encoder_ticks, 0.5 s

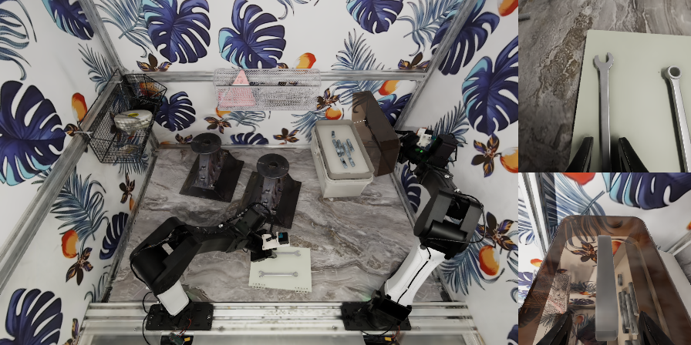R joints -26 117 89 13 -53 63, 553 -436 251, 88 45 -15, -1 -30 -95, 62. L joints -42 96 41 -5 29 39, 200 6 24, -1 -65 -76, -100 0 1, 22. Camera -131 64 893, 63 0 -78, 0 -100 1
1749,3377,3063,2191,1443,2765,62,1565,3145,2520,1989,2380,2492,22

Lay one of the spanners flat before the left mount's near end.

1748,3378,3065,2180,1444,2747,13,1567,3121,2539,1905,2377,2492,0
